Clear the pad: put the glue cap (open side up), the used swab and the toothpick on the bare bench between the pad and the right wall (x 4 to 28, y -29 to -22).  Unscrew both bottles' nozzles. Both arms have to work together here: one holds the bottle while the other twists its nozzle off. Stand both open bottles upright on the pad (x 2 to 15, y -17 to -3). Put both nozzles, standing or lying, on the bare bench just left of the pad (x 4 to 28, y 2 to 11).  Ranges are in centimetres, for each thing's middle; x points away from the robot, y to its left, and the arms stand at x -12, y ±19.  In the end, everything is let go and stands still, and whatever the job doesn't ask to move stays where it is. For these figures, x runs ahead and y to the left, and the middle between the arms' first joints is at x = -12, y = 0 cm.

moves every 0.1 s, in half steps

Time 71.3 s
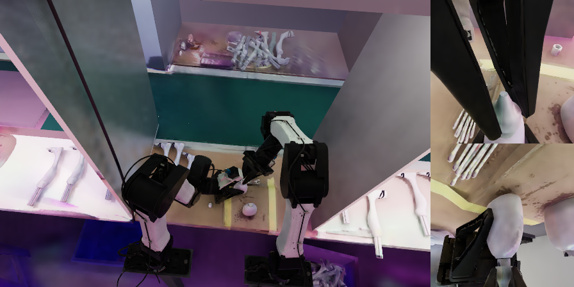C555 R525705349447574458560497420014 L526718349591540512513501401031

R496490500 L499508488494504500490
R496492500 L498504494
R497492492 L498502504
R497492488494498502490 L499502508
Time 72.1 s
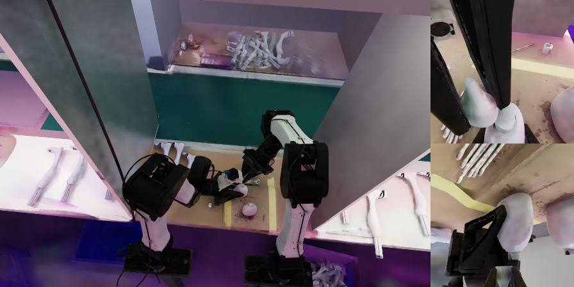C555 R525704349447574458561499421014 L526719347592539509510499401031

R498498494 L498502506
R498500496 L498502504
hold
hold
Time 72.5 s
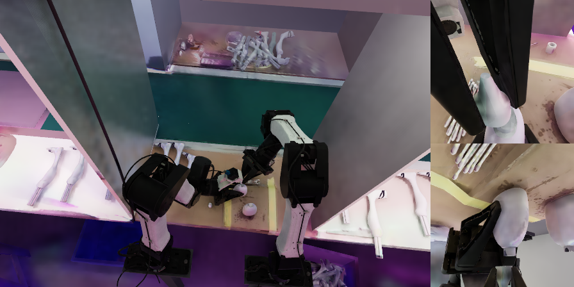C555 R525704349446573457561498421014 L526719348591540511512499401031

hold
hold
hold
L500500500500502500522
L500500500500502500522
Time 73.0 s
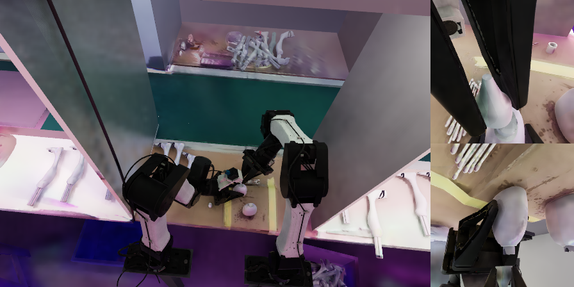C555 R525704349446573457561498421014 L526719348591540511512499401044

L502500498500502500516
hold
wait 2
L474484498500500502500
L449468494500500504500
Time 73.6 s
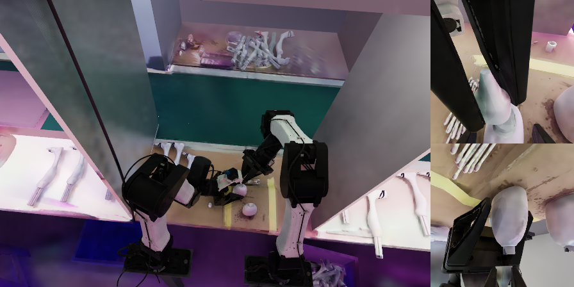C555 R525704349446573457561498421014 L524718348591541511513499401052

L451466493
L444464500500498504500
L440480502492496507500
L433476513490492507500
